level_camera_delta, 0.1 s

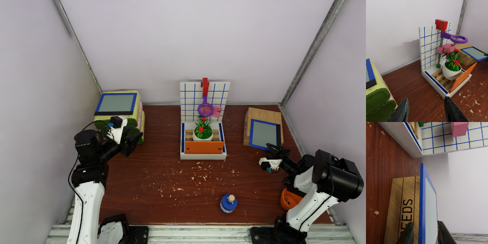R 398 786 475, -47 17 86, 6 -97 23, 29. L -189 576 423, 59 21 78, 80 0 -60, 46. Camera 883, -1 78 63, 100 1 0

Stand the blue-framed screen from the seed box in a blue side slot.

R501499504501501500499 L500500500500500500501
